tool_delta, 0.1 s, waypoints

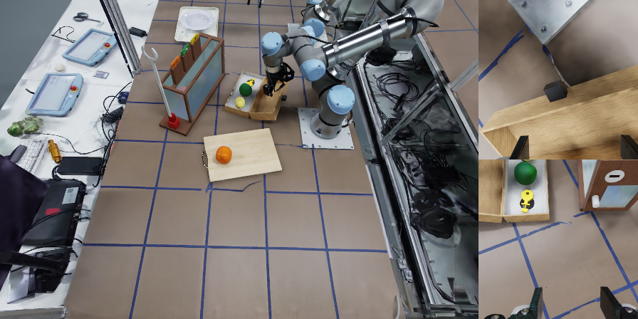R 103 723 1315, -17 91 -39, -92 0 38, 58. L 208 867 876, 23 95 22, -60 32 -73, 84. Camera 1017, 3 87 49, 100 -4 0

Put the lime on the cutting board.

R500499500500500500499 L434500462468505551501
